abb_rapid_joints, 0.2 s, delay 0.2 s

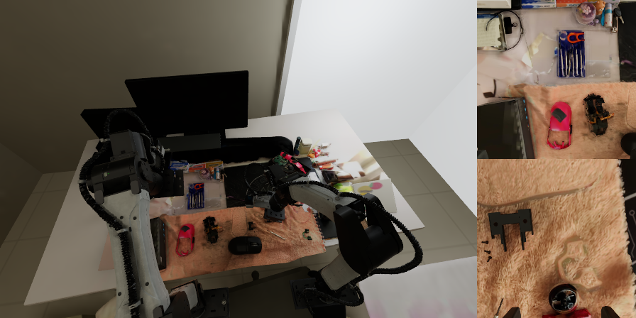R joints 21 94 56 -45 -15 -56, 264 -65 39, 2 28 -96, 98 -21 -4, 53. L joints 13 77 98 -84 6 12, 270 258 299, 46 1 -89, 0 -100 -1, 94. Camera -49 63 804, 62 -4 -79, -9 -100 -2
T_ROB_R: MoveAbsJ [20.7,94.3,56.4,-45.2,-14.5,-56.3], vmax, fine, tool0;
T_ROB_R: g_MoveTo 53.1;
T_ROB_L: MoveAbsJ [13.4,76.7,97.8,-84.5,5.6,12.0], vmax, fine, tool0;
T_ROB_L: g_MoveTo 94.0;

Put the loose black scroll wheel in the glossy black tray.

T_ROB_R: MoveAbsJ [21.0,93.5,56.2,-45.6,-12.5,-57.5], vmax, fine, tool0;
T_ROB_R: g_MoveTo 54.1;
